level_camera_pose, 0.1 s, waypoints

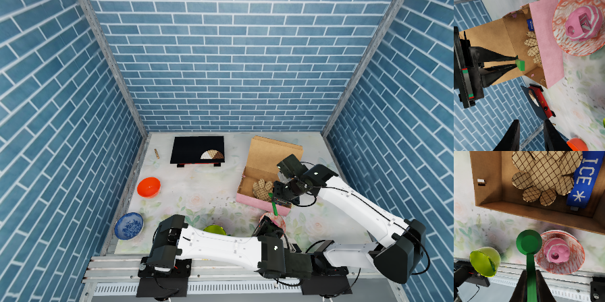R 198 707 340, -32 94 13, 93 34 -15, 10. L 137 661 236, 13 55 83, -40 79 -46, 27. Camera 889, 1 77 64, 100 -1 0
R549677335468594513593534485010 L534665309513555583460579454027

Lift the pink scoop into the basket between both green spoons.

R543677334468594509591533475000 L532666309512553584456579457027
